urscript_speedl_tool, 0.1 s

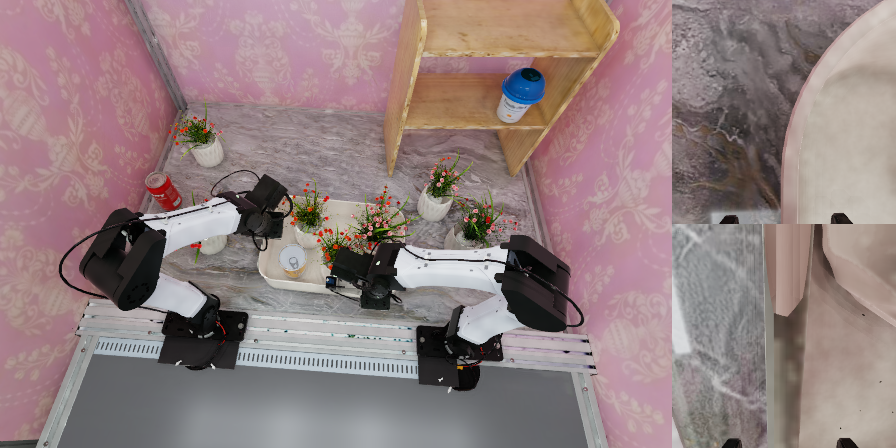R 103 854 287, 2 98 19, 8 -19 98, 43. L -168 855 465, 5 92 38, 100 -2 -9, 42. Camera 902, 1 87 49, 100 -1 0

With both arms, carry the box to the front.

speedl(in_tool([0.000, 0.000, 0.000, 0.00, 0.00, 0.00]), a=5) # right
rq_move(129) # right
speedl(in_tool([0.000, 0.000, 0.000, -0.01, -0.02, -0.03]), a=5) # left
rq_move(128) # left
